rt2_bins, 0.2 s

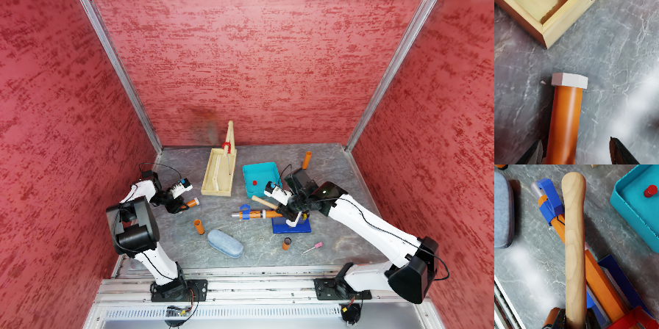R 238 -73 194, 25 42 -87, 86 -51 0, 15. L 337 344 62, 23 -46 -86, -79 -60 11, 53. Camera -116 51 888, 64 0 -77, -1 -100 0

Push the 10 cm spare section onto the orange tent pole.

0 128 128 128 128 128 128 255 123 127 129 123 147 150 108
